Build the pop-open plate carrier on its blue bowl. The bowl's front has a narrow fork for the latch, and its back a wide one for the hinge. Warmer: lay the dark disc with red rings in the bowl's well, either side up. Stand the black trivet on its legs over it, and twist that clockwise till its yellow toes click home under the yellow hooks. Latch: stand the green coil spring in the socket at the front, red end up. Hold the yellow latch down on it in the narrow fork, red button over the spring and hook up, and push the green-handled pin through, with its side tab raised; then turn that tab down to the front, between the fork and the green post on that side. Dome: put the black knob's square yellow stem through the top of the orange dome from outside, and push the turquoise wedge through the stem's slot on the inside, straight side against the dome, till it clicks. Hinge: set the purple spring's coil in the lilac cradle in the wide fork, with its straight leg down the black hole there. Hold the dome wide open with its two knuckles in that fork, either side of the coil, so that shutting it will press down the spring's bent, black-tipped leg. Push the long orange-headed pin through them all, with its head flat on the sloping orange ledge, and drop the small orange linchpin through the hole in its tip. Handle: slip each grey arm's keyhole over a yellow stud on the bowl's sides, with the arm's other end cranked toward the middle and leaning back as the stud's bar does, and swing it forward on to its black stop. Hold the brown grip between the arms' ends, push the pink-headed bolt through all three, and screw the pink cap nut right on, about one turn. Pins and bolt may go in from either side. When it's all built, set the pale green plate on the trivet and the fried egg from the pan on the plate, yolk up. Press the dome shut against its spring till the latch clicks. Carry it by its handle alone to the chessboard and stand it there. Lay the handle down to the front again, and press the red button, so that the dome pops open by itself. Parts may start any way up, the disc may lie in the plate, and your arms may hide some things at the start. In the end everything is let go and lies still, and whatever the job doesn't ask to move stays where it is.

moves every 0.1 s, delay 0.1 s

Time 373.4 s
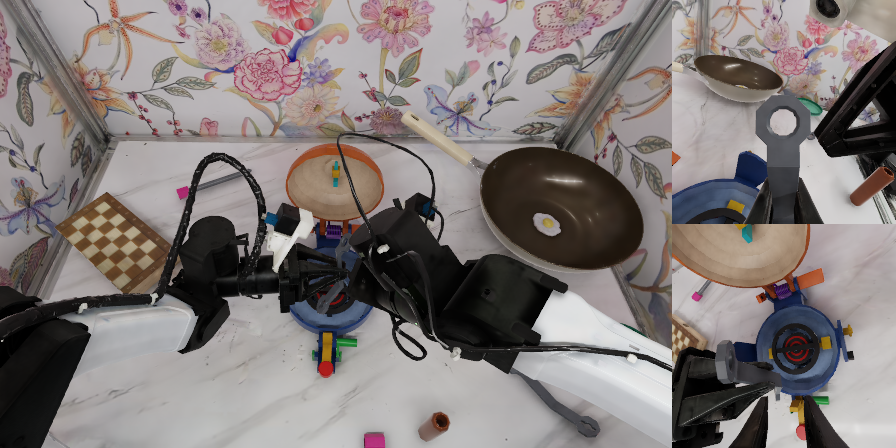C555 R514626319471576558588545486027 L506631323598510514517468407015

R479472507507497513500 L504506493496503502490
R480476508507497512500 L503505495496502502490
R483482506505498509500 L501503497497502501490
R487489505504498506500
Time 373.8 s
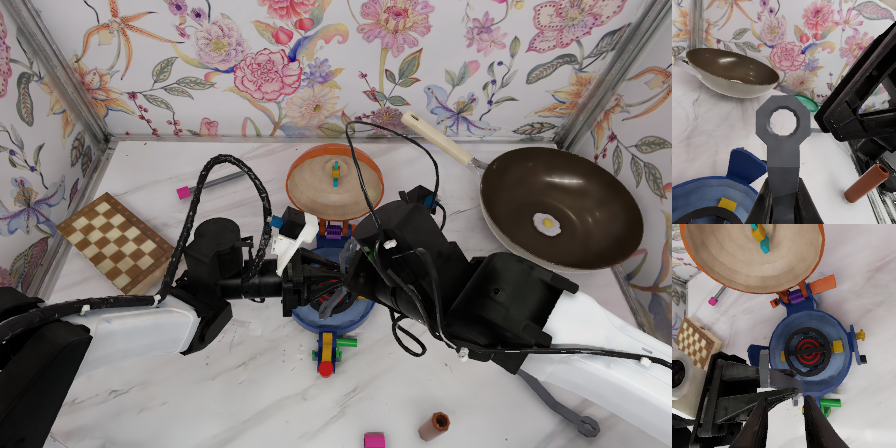C555 R511621320465571561585552489027 L507633321599512512515465408015

R491493503502499504500
R495497502
R497500501
R499502501
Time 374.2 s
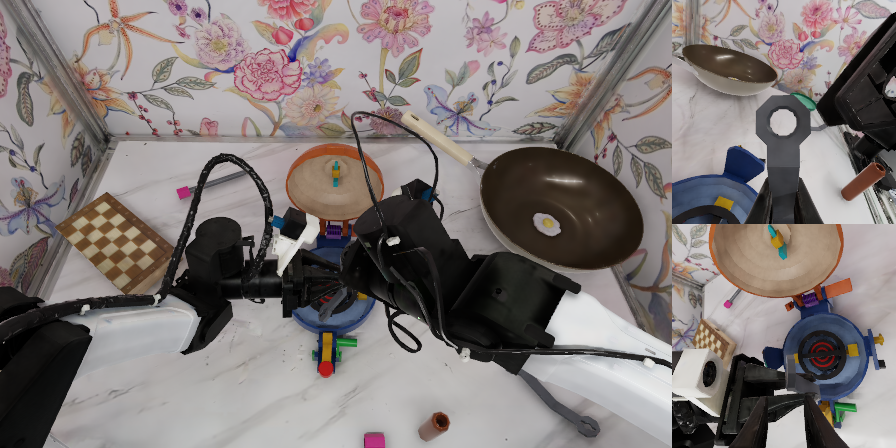C555 R509618321461568562583555491027 L507633321599512511514464408015

R500502501
R501503500
R501503500
R501504500
R501504500
R497500504501499502500
R493496508503498506500
